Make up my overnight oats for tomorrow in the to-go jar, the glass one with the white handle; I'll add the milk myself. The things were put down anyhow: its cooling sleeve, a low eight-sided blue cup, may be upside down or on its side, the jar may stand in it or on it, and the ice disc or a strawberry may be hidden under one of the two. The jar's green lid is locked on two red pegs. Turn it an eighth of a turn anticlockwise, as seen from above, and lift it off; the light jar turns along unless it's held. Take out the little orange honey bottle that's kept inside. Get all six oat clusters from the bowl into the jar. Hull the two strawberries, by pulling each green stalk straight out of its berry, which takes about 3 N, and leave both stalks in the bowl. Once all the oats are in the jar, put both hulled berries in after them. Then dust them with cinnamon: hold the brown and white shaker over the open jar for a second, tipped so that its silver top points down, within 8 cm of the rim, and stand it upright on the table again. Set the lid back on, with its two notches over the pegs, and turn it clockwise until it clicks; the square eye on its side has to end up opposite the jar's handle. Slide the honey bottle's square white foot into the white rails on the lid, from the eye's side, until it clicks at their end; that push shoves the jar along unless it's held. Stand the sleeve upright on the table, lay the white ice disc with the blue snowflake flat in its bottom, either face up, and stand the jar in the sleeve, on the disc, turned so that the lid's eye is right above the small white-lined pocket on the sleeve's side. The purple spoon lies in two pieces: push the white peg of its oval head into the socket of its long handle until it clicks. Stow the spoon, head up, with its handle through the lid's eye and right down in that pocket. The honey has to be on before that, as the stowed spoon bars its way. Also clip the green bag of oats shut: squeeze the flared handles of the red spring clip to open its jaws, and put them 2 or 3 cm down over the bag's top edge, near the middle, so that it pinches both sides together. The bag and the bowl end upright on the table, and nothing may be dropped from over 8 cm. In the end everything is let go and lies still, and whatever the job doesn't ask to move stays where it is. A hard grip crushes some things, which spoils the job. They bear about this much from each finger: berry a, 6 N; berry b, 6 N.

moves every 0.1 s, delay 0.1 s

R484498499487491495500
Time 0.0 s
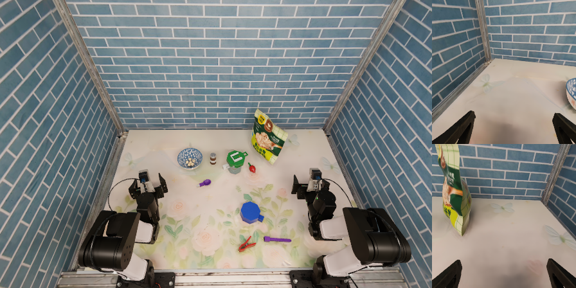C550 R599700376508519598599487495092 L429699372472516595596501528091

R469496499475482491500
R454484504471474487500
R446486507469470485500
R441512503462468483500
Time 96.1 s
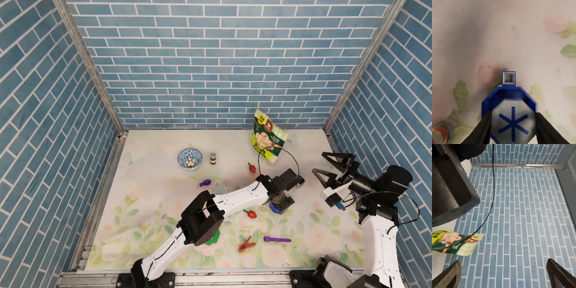C550 R579641353421502561494400496091 L570715353544586524550499413049

L501494504
L501494504
L501494504
L501494504
L501494504
L501494504
L501494504
L500494504
L499495503
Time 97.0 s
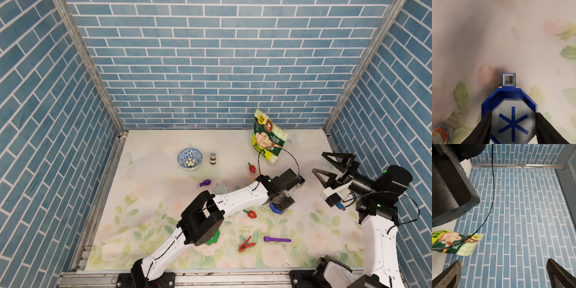C550 R579641353421502561494400496091 L571715353545586525550499413049

L499495502
L500494502
L500492502
L500492502
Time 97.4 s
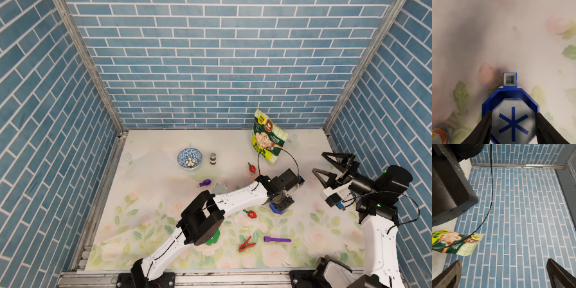C550 R579641353421502561494400496091 L570716353545586525550499413049

L500492502
L500492502
L500492502
L500492502
L500492501
L501493501
L501493500
L501492500
L500500500
L500506501
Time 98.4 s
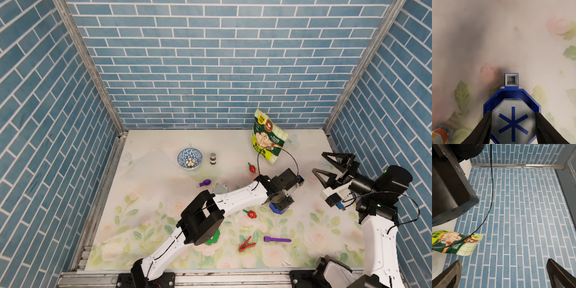C550 R579641353421502561494400496091 L570716354545586525550499414049

L499511501
L500506501
L502503502
L502502502
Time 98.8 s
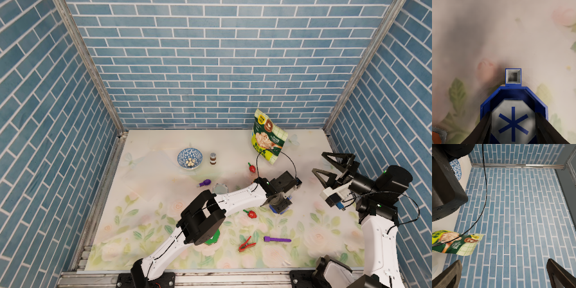C550 R579641353421502561494400496091 L569720354544586525550499414049

L502504501
L501506500
L501506500
L500508500
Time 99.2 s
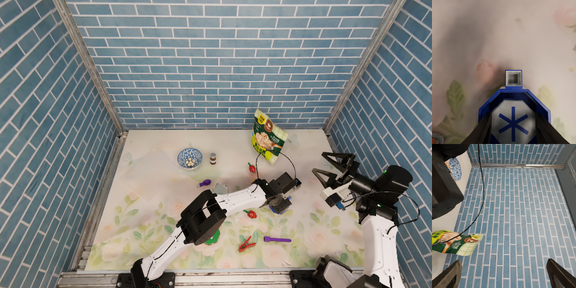C550 R579641353421502561494400496091 L570722354546585526550499414049

L499507499
L498506499
L497506498
L497506498
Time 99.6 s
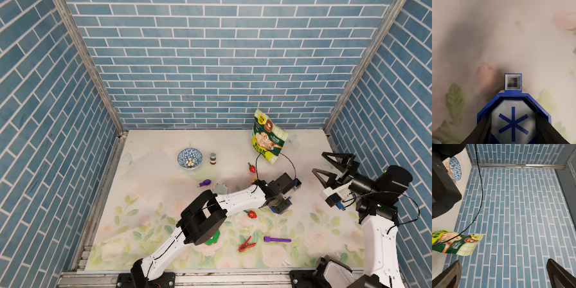C550 R579641353421502561494400496091 L571722354547584527550499414049

L496506498
L497506498
L497506498
L496506498
L496506498
L496506498
L496506498
L496506498
L496506498
L496506498
L496506498
L496506498
L496506498
L496505498
L496505498
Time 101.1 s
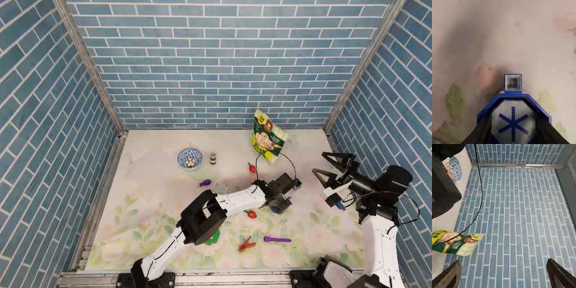C550 R579641353421502561494400496091 L571722354547584527550499413049

L496505498
L496505498
L496505498
L496505498
L496505498
L497505498
L496505498
L497505498499499503514
L497505498499499502506
L497505498499499502505
L498507498
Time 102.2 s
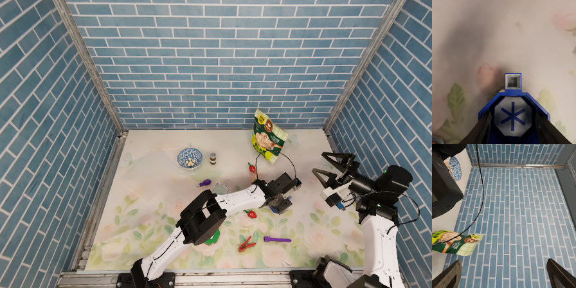C550 R579641353421502561494400496091 L570721354547584527550500413052

L498507498
L498507497
L496471496498500503500
L494435495497499504500
L488419485499499502500
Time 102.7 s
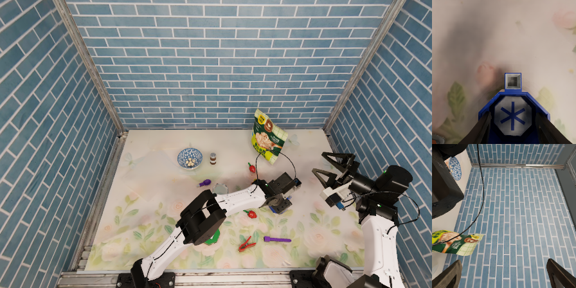C550 R579641353421502561494400496091 L569720354545586525550500413053

L486414477502500496500
L466435459501499497495
L457445448501499497495
L447453461501494498492
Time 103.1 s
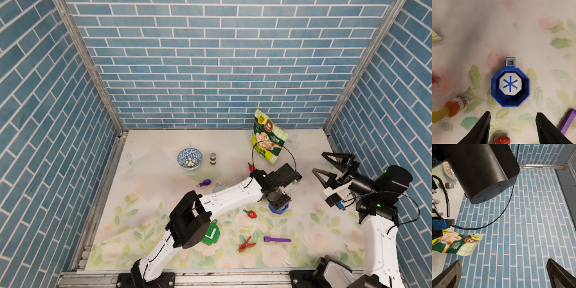C550 R579641353421502561494400496091 L559701346541588524550500414052

L440457481501490497492
L433465507501485498492
L426474523500482500492
L425480533499480501492
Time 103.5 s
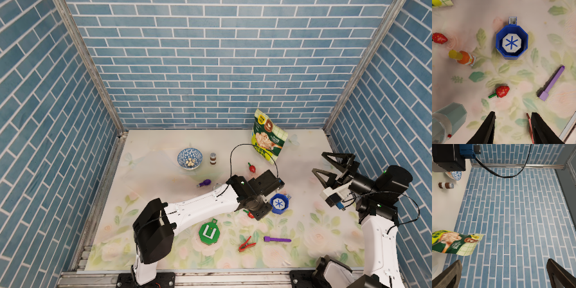C550 R579641353421502561494400496091 L537693337535590524557500418041

L427484534499481501492
L429488534498482501492
L430489534498483501493
L432492537497484501492
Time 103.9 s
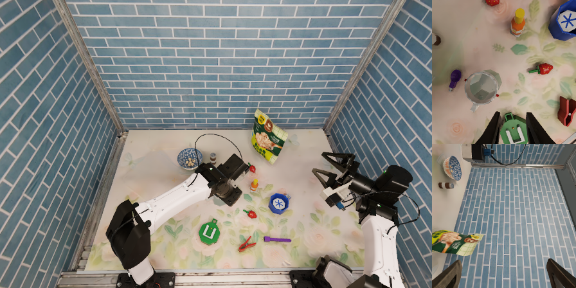C550 R579641353421502561494400496091 L510692348524593527574500433029

L434495538497486501494
L436501539497487501494
L437506541497487501500
L439512544495487501500
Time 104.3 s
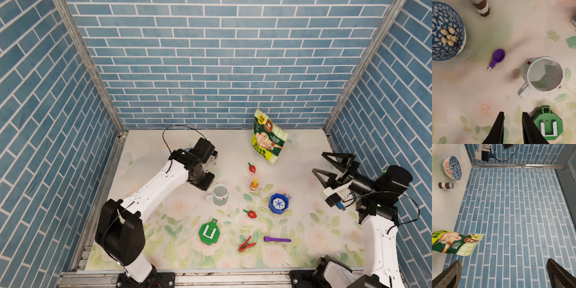C550 R579641353421502561494400496091 L484693360514596526587501451021

L442519548494487502500
L449519557494487501500
L455514564496487501500
L482514572500491499500
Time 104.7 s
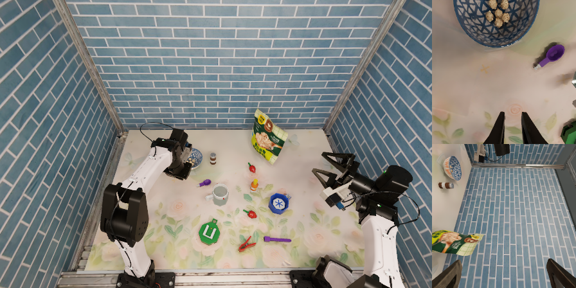C550 R579641353421502561494400496091 L461702373505599516595500470020

L506519575501494499500
L532524571502498499500
L548527568503499499500
L539515543503499499500
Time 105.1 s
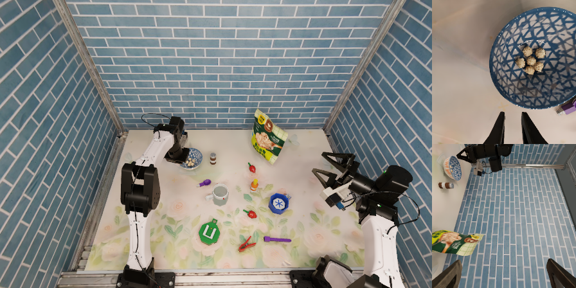C550 R579641353421502561494400496091 L460711397504599514597500477020

L523503521503498499500
L506493505502498499500
L501488507503497499500
L501487509504498499500
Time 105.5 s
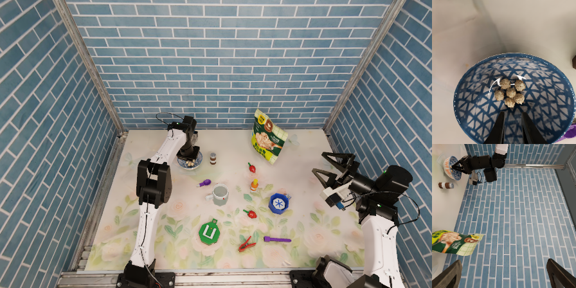C550 R579641353421502561494400496091 L468717402504599512597499475020

L502487510505498499500
L503488511505498499500
L503489511505498499500
L503489511505498499500
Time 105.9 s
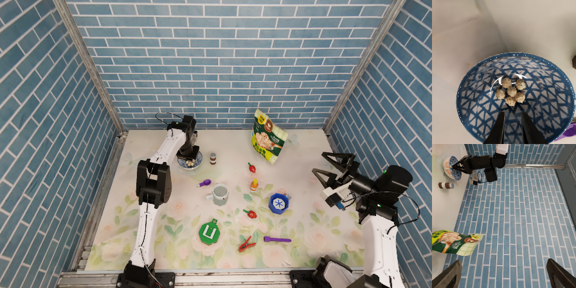C550 R579641353421502561494400496091 L468717402504599512597499476020

L503490512506498499500
L503490512506499499500
L503490512506499499500
L503491510505499499500
L502491510505499499500
L502491510505499499500
L502491510505499499500
L502491510505499499500
L502491510505499499500
L502491510505499499500
L502491510505499499500
L502492509504499499500
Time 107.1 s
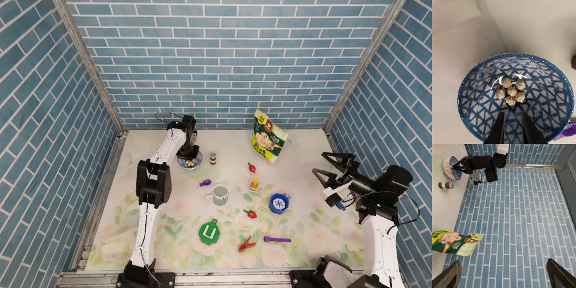C550 R579641353421502561494400496091 L468716402504599513597499476020

L502494506
L501498502
hold
L500503499
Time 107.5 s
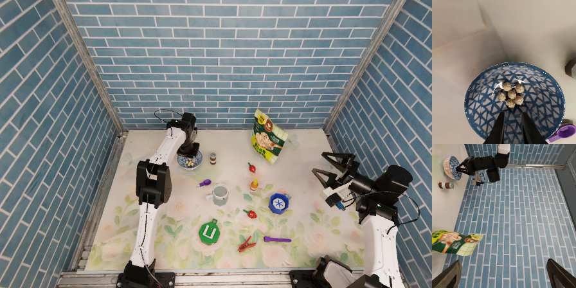C550 R579641353421502561494400496091 L469714405505599516597499477020

L500503499
L502503500500511503500
L505503501501522505500
L508504502501532507500
L509506502501537508500
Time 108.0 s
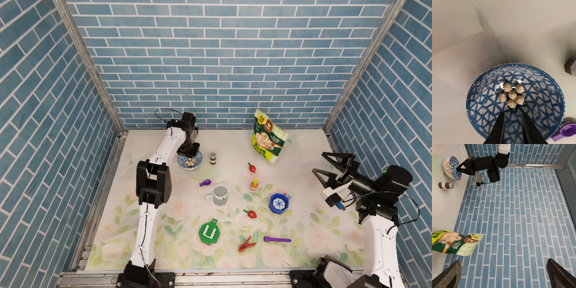C550 R579641353421502561494400496091 L469713405505598518595501468020

L509509501500540509505
L511514497498542511505
L512516495497543511505
L513516494497543511500
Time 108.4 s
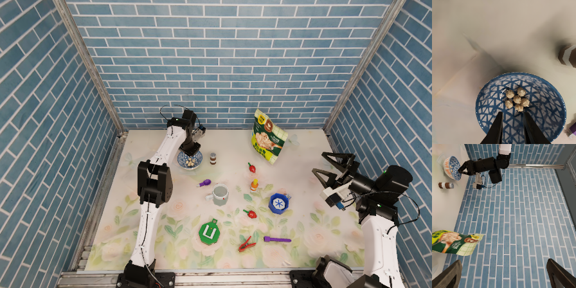C550 R579641353421502561494400496091 L470711409504598521579510439025

L510515493496532508500
L507513493496521506500
L504513493496512504500
L503513492495508502500
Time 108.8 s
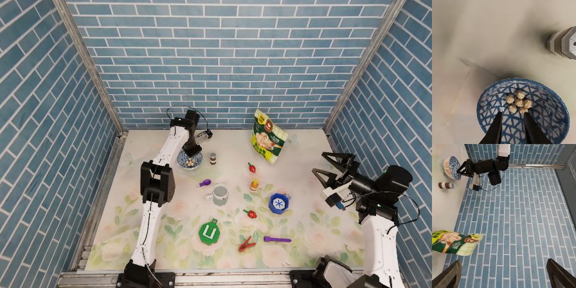C550 R579641353421502561494400496091 L471712409503598521559515420026

L504513492495506502500
L504513492495505501500
L504513493495504501500
L504513493495503501500
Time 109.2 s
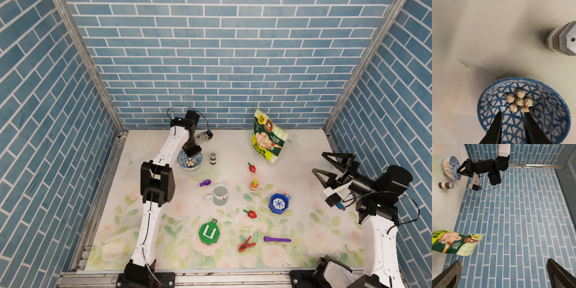C550 R579641353421502561494400496091 L471712409503598521556516419026

L504522495496503501500
L504532497496503501500
L504541498495503501500
L504543500496503501500
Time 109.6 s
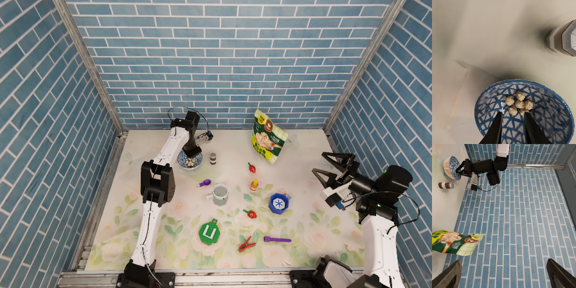C550 R579641353421502561494400496091 L471715409502598520556515418026

L504535501497503500500
L503528498497503500500
L503521497497503500500
L504517496497503500500
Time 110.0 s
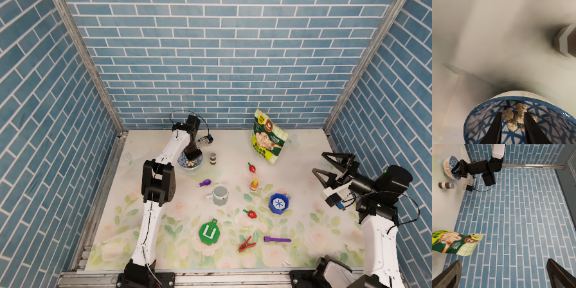C550 R579641353421502561494400496091 L471720410502598520556515418026

L504515495496503500500
L503516494496503501500
L503515494496503501500
L503516494496503501500
L502516494496503501500
L502516494496503501500
L502516494496503501500
L503516494496503501500
L503516494496503501500
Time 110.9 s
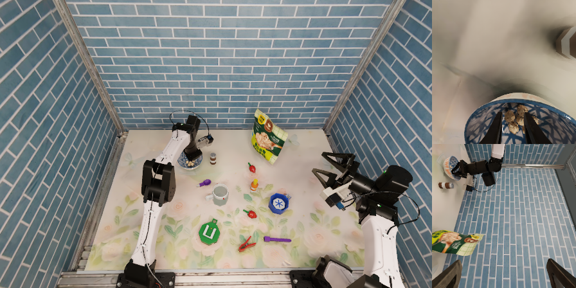C550 R579641353421502561494400496091 L471721411503598520555516418026

L502515494496502500500
L502514494496502500500
L502513494496502500500
L502513494496502500500
L502513494496502500500
L503513494496502500500
L503513494496502500500
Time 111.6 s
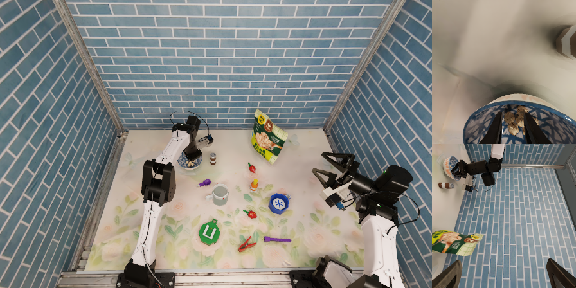C550 R579641353421502561494400496091 L471721410502598520555515418026

L502512494496502500500
L502511494497501500500
L502511494497501500500
L502511494497501500500
L499482484495501500500
L496454474494501501500
L495449476496492498500
L495449483499483495500
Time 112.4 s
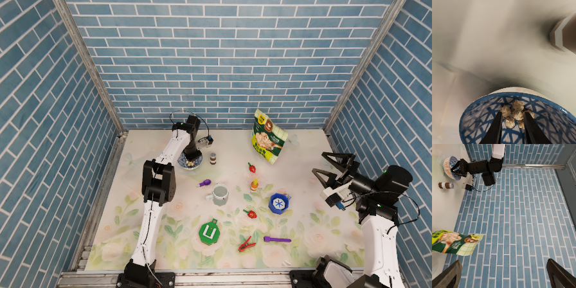C550 R579641353421502561494400496091 L470719408502599516554513417026

L496462488500473493495
L497473493500466491495
L497482496499461490495
L495485498500458490500
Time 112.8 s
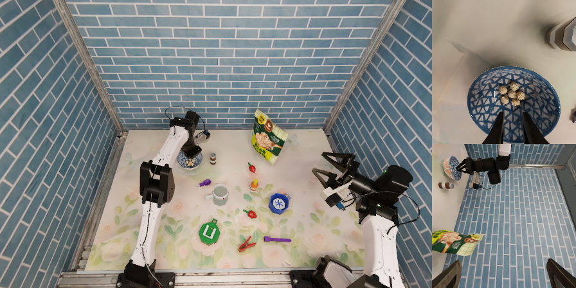C550 R579641353421502561494400496091 L470712405502599515572510431021

L494497496499457490500
L492509494499456489500
L495506494500467492500
L499495500503479494500
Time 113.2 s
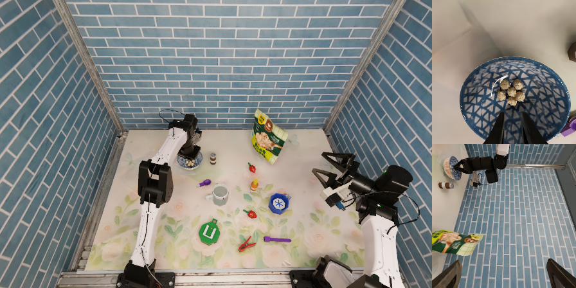C550 R579641353421502561494400496091 L468717402501599511593503463020

L503482508507489495500
L503480507507494496500
L502481503505496497500
L502482501504497497500
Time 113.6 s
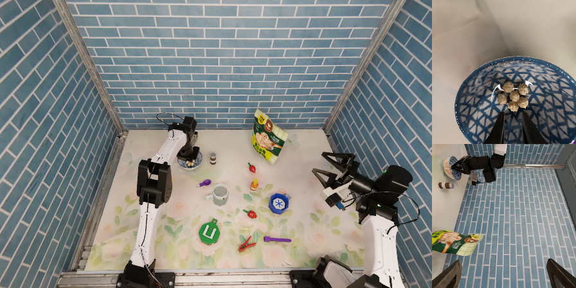C550 R579641353421502561494400496091 L468719403502599513597501475020

L502482500503498497500
L502483500503499497500
L501483499503499498500
L501483499503499498500
L501483499503499498500
L501483499503499498500
L501483499503499498500
L501483499503499498500
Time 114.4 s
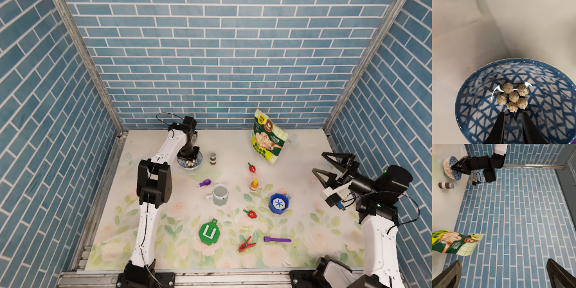C550 R579641353421502561494400496091 L468718403502599513597501476020

L501484500503499498500
L501489501
L500497500
L500503499
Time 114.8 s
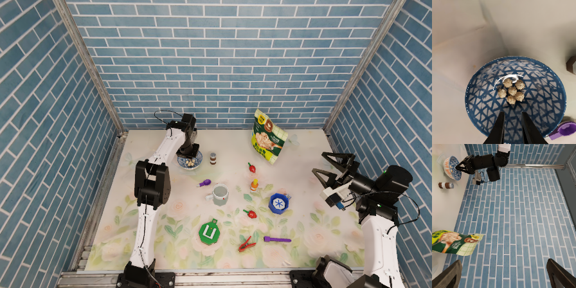C550 R579641353421502561494400496091 L468713403504598517597500477020

L499505499
L499505499
L499505499
L499503500
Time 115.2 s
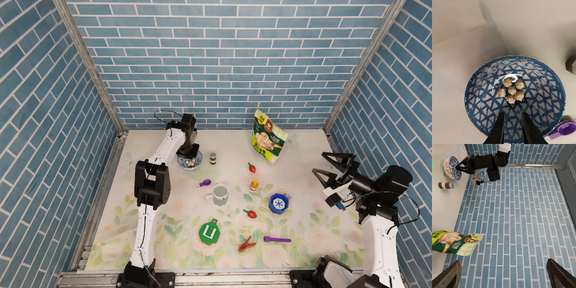C550 R579641353421502561494400496091 L468713403504598517597500477020

L499503500
L500503500
L499503500
L498503501500510502500
L497504501500520504500
L496504501501529506500
L495505501501534508500
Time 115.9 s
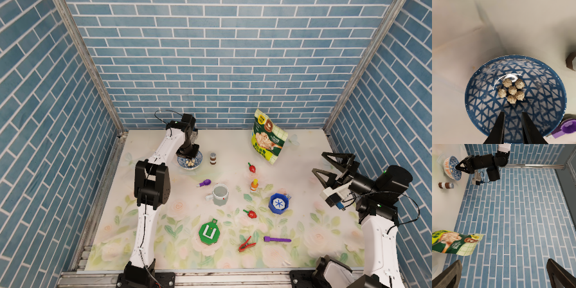C550 R579641353421502561494400496091 L468713403504599517595501469020

L495505501501537508500
L495505501501538508500
L495505501501538508500
L495506501501539508500
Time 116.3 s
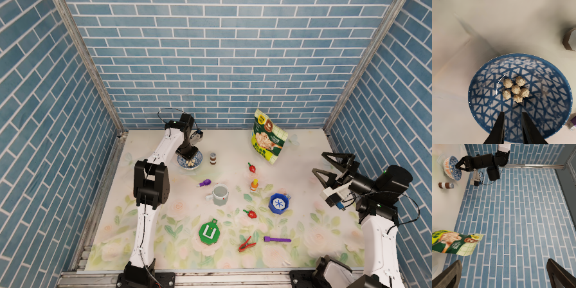C550 R579641353421502561494400496091 L466713404503599517580507440020

L495506501501539508500
L496506500501539508500
L496507500501539508505
L496507500501540508505
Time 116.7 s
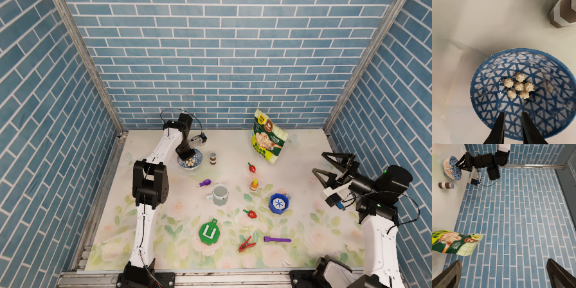C550 R579641353421502561494400496091 L464714404503598517554513417021

L496505501501540508500
L496504501501540508500
L496504501501539508500
L496504500501539508500
